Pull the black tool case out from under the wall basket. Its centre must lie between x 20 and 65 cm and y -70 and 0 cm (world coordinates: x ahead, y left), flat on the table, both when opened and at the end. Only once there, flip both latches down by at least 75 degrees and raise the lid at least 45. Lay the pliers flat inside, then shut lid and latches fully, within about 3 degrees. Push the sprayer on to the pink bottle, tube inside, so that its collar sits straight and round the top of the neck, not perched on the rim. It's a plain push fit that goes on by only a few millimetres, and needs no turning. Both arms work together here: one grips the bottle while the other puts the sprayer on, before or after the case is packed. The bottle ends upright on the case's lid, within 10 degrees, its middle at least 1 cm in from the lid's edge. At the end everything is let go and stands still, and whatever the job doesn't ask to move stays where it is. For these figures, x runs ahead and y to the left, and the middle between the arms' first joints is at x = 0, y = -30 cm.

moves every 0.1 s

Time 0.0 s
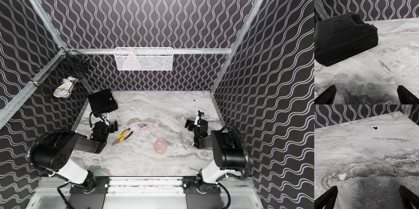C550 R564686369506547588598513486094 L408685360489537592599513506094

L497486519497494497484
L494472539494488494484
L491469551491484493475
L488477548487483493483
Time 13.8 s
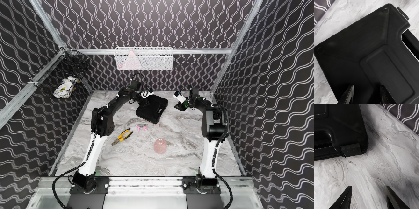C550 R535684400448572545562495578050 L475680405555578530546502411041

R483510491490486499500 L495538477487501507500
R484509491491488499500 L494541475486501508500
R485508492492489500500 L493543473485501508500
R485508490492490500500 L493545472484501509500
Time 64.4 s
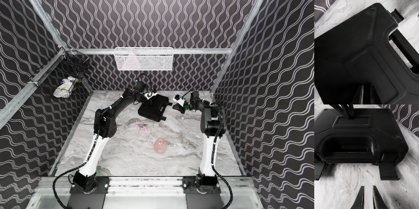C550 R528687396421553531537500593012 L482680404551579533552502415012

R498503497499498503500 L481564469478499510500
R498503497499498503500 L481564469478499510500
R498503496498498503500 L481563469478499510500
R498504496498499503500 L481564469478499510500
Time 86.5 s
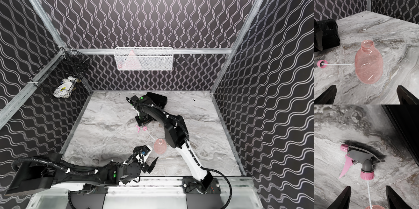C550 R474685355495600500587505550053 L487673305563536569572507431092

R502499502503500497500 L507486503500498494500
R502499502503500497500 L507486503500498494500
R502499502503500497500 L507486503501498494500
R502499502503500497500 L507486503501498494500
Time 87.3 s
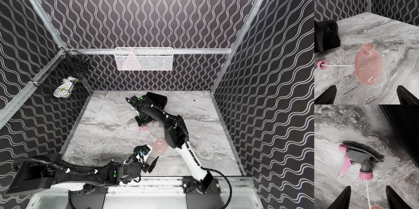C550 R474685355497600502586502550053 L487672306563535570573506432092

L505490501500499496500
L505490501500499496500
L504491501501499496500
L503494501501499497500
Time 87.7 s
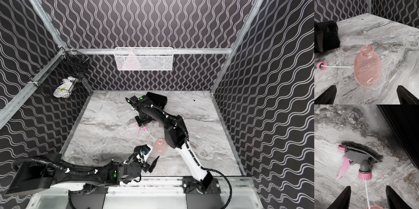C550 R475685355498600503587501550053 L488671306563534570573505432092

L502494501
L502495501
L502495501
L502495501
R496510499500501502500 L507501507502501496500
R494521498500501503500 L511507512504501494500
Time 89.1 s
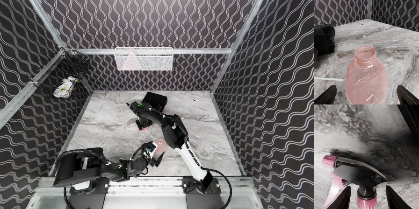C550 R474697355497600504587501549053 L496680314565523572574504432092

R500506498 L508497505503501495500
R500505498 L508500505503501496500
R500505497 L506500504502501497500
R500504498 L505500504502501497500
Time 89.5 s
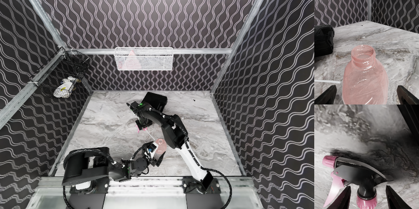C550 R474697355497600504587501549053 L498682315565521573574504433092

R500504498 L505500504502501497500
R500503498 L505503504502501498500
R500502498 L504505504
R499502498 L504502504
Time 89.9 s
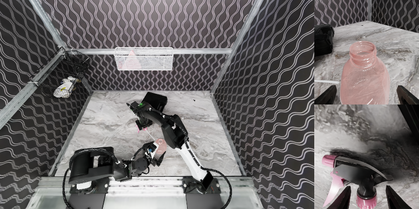C550 R474697355497600503587501549053 L498684316565520573574504433092

R499503499 L503499503
R499503499 L503496502
R499504499 L503496502
R500504498 L503497502
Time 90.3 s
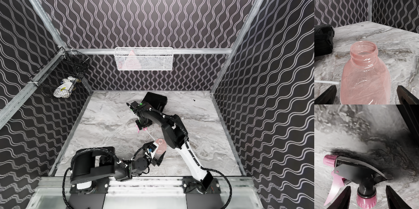C550 R474697355497600503587501549053 L498684316565519573574504433092

R500504498 L503497502
R500504498 L502498502
R500504498 L502498501
R500504498 L502498501
R500504498 L502499501
R500504499 L502499501
R500504499 L502499501
R500503499 L502499501
L502499501
L502499501
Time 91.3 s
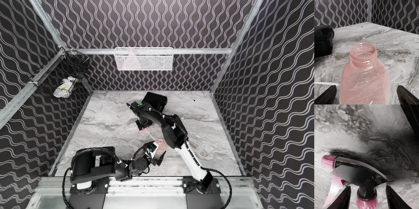C550 R474698355498600503587501549053 L499683317566518573574504433092

L501499501
hold
hold
hold
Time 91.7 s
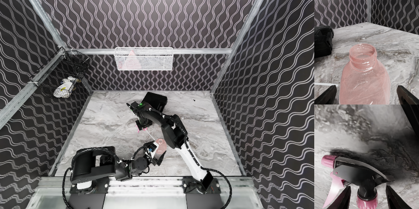C550 R474698355497600503587501549053 L499683317566518573574504432092

R501501501501500499460 L502501504501499499500
R502501502502500499460 L503502507502499499500
R502501501502500499477 L503502506
R502501501502500499482 L501500504
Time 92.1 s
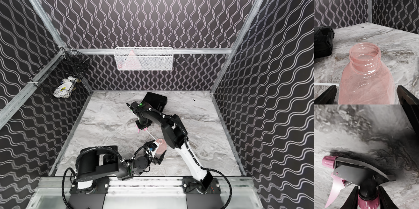C550 R473698355497600503587501549030 L499685318565517574574505433092

R502501501502500499482 L501498501
R502501500501500499482 L501498500
R503486502503499503490 L501498499500500499462
R503471504505498508490 L500498499500500499462
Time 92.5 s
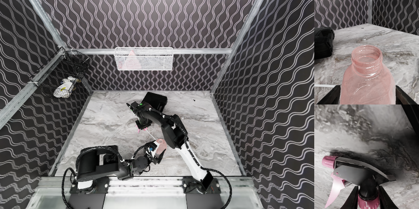C550 R474698355497600503587501549030 L500684319566516574574504433079

R503457507507497512490 L500498498500500499476
R501453509508497513490 L500498498499500499477
R503444517511497515490 L500497498499500499477
R507442520513497516490 L500496497
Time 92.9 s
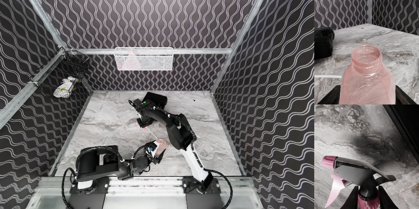C550 R475689355489599506586507551030 L500684319566516574574504433079

R511442521514496516490 L500495497
R508453517512496513490 L500495497
R509446521514495516490 L497480501
R513440525516494518490 L494464505500500501490
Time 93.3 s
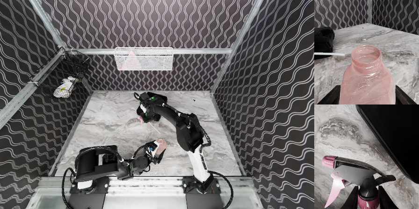C550 R480678360477596514584512553030 L500682319566517574574504433079

R519430527519493521490 L492450510501500500490
R522420531522493524490 L491447513501501500490
R518423529522493523490 L490466516500502503490
R512430524521492521490 L491481517498503506490
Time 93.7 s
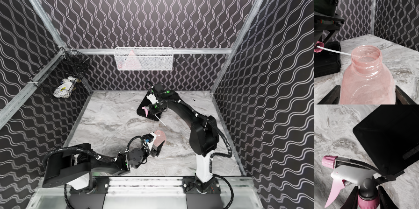C550 R488660369460587527580519557030 L497665325565511575575502434079

R508440520518491519490 L491488517498504506490
R506443517517491517490 L490491520498505505490
R506440517518492517490 L489490524499506503490
R507433518520493517490 L488490528500507502490
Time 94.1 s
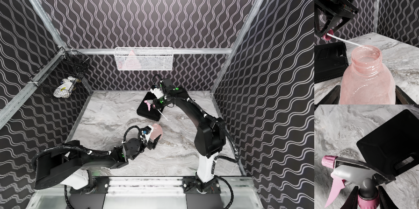C550 R492650374447579532574524562030 L492663334565516574575504434079

R504434515519494515490 L493490520500507501490
R503431515520494516490 L495493521500508501490
R504431515521494517490 L496496523499509501490
R506431516522493518490 L492501531499509501490
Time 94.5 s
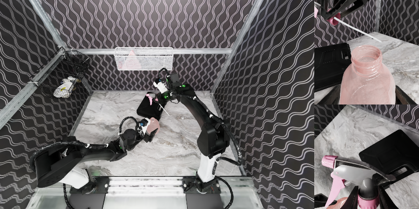C550 R494640379438569537569527567030 L487662345567517572573504431079

R504439512520494515490 L496504522498508502490
R502440512519495515490 L499506521498510502490
R500441512519495516490 L500501523499512501490
R499439513519495518490 L498497532499513500490
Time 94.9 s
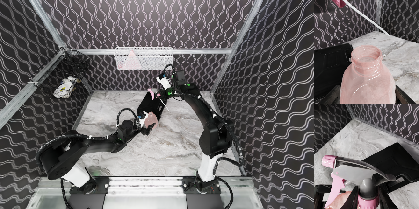C550 R495633383429559540564529571030 L484663356571518568569504428078

R498447516518495518490 L496499537499513500490
R499457518516496517490 L500501534499516500490
R496467518514495517490 L503503531499517501490
R494470518514495517490 L504504531498518501490
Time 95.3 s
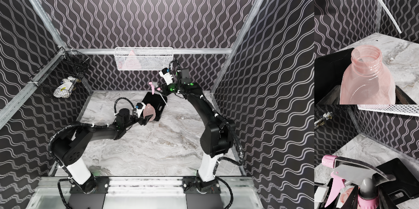C550 R496625387422545543559530575030 L481663370576517563563504423078

R494473518514495516490 L505504531498519501490
R494471518515495516490 L505505532498520500490
R494467517516495516490 L505507531497520501490
R494465517517495517490 L506509530497520501490
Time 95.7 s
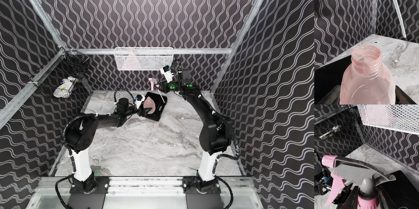C550 R493620393415529544551532580030 L480663387585516550550504414078

R494465516517495517490 L506509529496521501490
R494460516518495517490 L506511529496521501490
R494454516520496517490 L504513529495520501490
R496452514520496516490 L503514524495519501490
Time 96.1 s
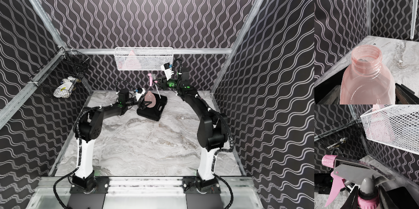C550 R490616398410512542544531584030 L481664403592515536536506407078

R492451512521496517490 L504519510495514501490
R488451510522495518490 L504523498496510501490
R485461509520497517490 L504530488494507501490
R485470506517499514490 L504531487493505501490
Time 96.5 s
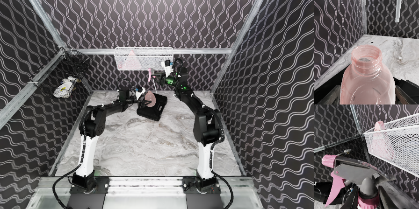C550 R487611404409495540538527589030 L481667406595515529528506404078

R485474501514500511490 L503533488492504502490
R487476499513500509490 L502538488489502503490
R491478499512501507490 L501542488487502504490
R494482500510502506490 L500545488486501504490
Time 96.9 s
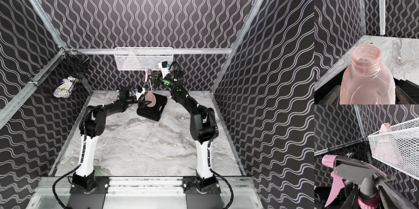C550 R482611404408488538534524591030 L482667406595514528527507404078

R495485500509502505490 L500548487485501504490
R495486500508502505490 L500550487484501505490
R497486500508502504490 L500550487483501505490
R500486500507502504490 L500552485480500506490
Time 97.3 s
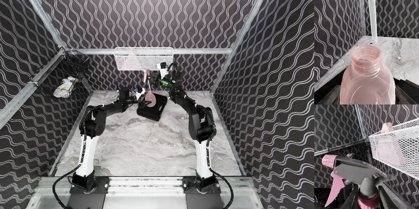C550 R481612404408486537533523591030 L482667405595513528527508404078

R502484500506502503490 L500554483476500507490
R502484499506502503490 L500556481473500507490
R502484499506502503490 L500556480473500507490
R502484499506502503490 L500555481473500507490
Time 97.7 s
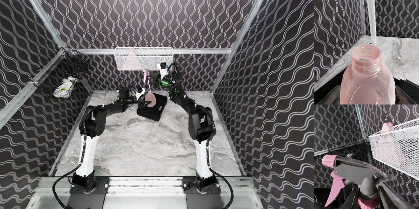C550 R481612404408485537533523591030 L482667405595513528527507404078

R502484499505502503490 L499555481474500507490
R502485499505502503490 L499555481474500507490
R502485499506502503490 L499555481474500507490
R502485499506502502490 L500555481474500507490
R502485499506502502490 L500555481474500507490
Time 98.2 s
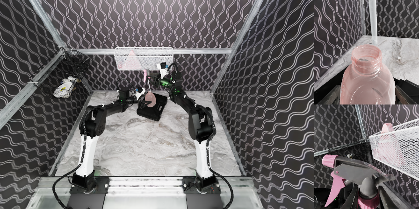C550 R481612404408485537533523591030 L482667405595514528527507404078

R502485500506502502490 L500555481474500507490
R502485500505502503490 L499555481474500507490
R502485499505502503490 L499555481475499507490
R502485499505502502490 L499555481475500507490
R502485499506502502490 L500555481475500507490
R502485499506502502490 L499555481475499507490
R502485500505502502490 L499555481475500507490
R502485499505502502490 L499555481475499507490
R502485499505502502490 L499555481475499507490
R502485499505502502490 L499555481475500507490
R502485500505502502490 L499555481475499507490
R502485499505502502490 L499555481475499507490
R502485499505502502490 L499555481475500507490
R502485499505502502490 L498555481475499507490
R502485499505502502490 L499555481475499507490
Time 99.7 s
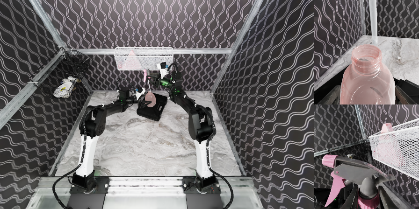C550 R481612404408485538534523591030 L482667405595514528527506404078

R502485499505502502490 L499555481475500507490
R502486499505501502490 L499555481475499507490
R501487498505501502490 L499555481475499507490
R501489498504500501490 L499555481475500507490
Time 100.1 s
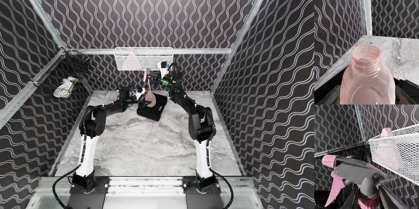C550 R481610405409483538534521591030 L482667405595514528527506404078

R501493498 L498555481475499507490
R500495498 L499555481475499507490
R500496498 L499555481475500507490
R500496498 L499555481475499507490
R499503499500500500490 L499555481475499507490
R497510500 L499555481475500507490
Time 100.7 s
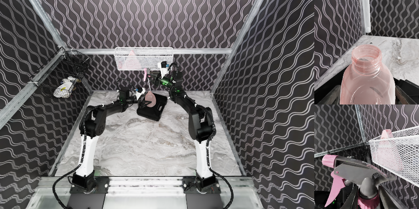C550 R481609405409482538535520592030 L482667405595514528527506404078

R496517501499500500490 L498555481475499507490
R495523503498500499490 L498555481475499507490
R496525503496500499490 L499555481475500507490
R497524504496501498490 L499555481475500507490
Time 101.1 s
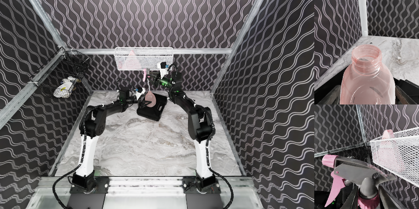C550 R480610404409481538534519592030 L482667405595514528527506404078

R498521504496501499490 L499555481475500507490
R498517503497500499490 L499555481475500507490
R498521502497500499490 L499555481475500507490
R499526502497500499490 L500555481475500507490
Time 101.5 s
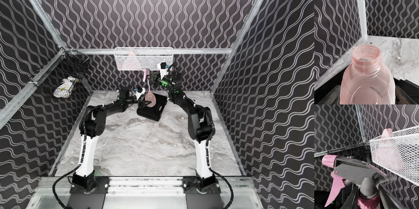C550 R480610404410481538535519592030 L482667405595514528527506404078

R499532502496500499490 L500555481475500507490
R499534503496500499490 L500555481475500507490
R501540502495500499490 L499555481475500507490
R504545501494500500490 L499555481475500507490
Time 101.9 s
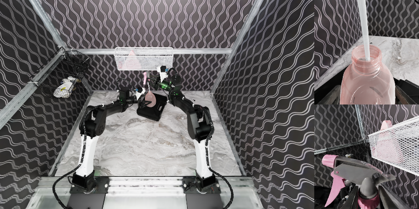C550 R480617404409482538535520591030 L482667405595514528527506404078

R506549501494501501490 L499555481475500507490
R508548501494501501490 L499555481475500507490
R508536502495501501490 L500555481475500507490
R508530502496501501490 L500555481475500507490
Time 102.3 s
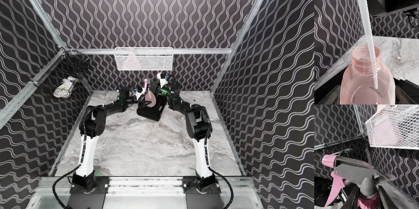C550 R480628403409483539534525591030 L482667405595514528527506404078

R507525501 L499555481475500507490
R508527501497501501490 L499555481475500507490
R507527502496501501490 L499555481475500507490
R507526502495501501490 L500555481475500507490
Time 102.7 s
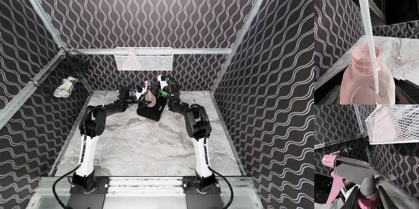C550 R481632403410482539534525591030 L482667405595514528527506404078

R506523503494501501490 L499555481475500507490
R505523502494501501490 L499555481475500507490
R505522503494501501490 L499555481475500507490
R505524503492500501490 L500555481475500507490
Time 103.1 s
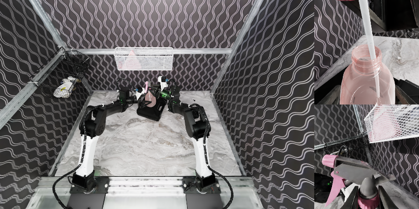C550 R481633403410481539534527590030 L482667405595514528527506404078

R504525504491500501490 L500555481475500507490
R503524503491500501490 L499555481475500507490
R503522503492500501490 L499555481475500507490
R505519503494501500490 L499555481475500507490
